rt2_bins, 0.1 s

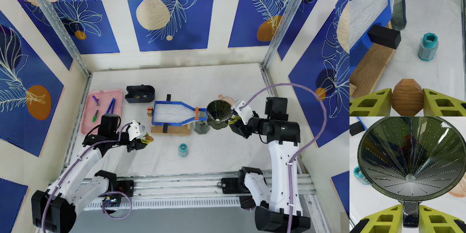R 196 -234 258, 53 54 -66, 74 -68 4, 13. L 183 126 155, 22 -81 -54, -97 -26 0, 28. Camera -177 -33 935, 52 4 -86, -1 -100 -5

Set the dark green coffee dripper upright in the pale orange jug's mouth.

0 144 115 124 128 129 112 255 128 128 128 128 128 128 211
